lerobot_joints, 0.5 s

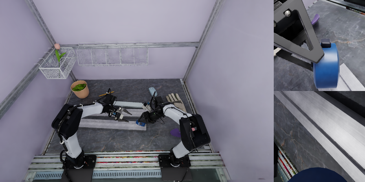R joints 17 90 51 -41 -51 6, 232 -97 101, -11 79 -61, 20 -58 -79, 58. L joints -28 107 60 -16 72 93, 250 -8 127, -31 -92 -26, -77 40 -50, 51. Camera -123 -58 877, 63 -1 -77, -1 -100 0
{"right_j1.pos": 16.5, "right_j2.pos": 89.5, "right_j3.pos": 50.9, "right_j4.pos": -40.7, "right_j5.pos": -51.3, "right_j6.pos": 6.0, "right_grip.pos": 62, "left_j1.pos": -27.5, "left_j2.pos": 106.7, "left_j3.pos": 60.3, "left_j4.pos": -16.3, "left_j5.pos": 72.1, "left_j6.pos": 93.4, "left_grip.pos": 55}

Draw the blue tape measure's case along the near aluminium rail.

{"right_j1.pos": 16.4, "right_j2.pos": 86.3, "right_j3.pos": 49.9, "right_j4.pos": -39.6, "right_j5.pos": -54.7, "right_j6.pos": 4.8, "right_grip.pos": 56, "left_j1.pos": -27.5, "left_j2.pos": 106.7, "left_j3.pos": 60.3, "left_j4.pos": -16.3, "left_j5.pos": 72.1, "left_j6.pos": 93.2, "left_grip.pos": 55}
